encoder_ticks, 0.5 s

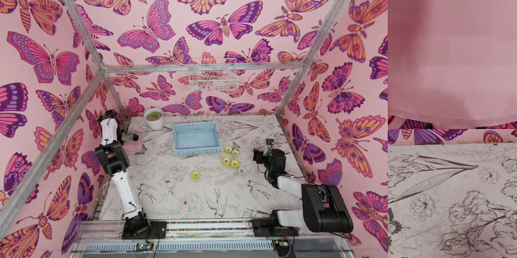R joints -2 78 21 32 2 0, 371 -321 101, 90 -6 -42, -6 -100 1, 75. L joints 23 141 133 -76 -10 107, 450 525 69, 3 20 -98, -99 -11 -5, 32. Camera -120 63 895, 64 0 -77, -1 -100 -1
2026,2938,2292,2412,2067,2047,75,2306,3653,3565,1182,1931,3261,32

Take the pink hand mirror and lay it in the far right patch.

2135,2792,2283,2278,2094,2036,56,2247,3557,3534,1103,1965,3022,0
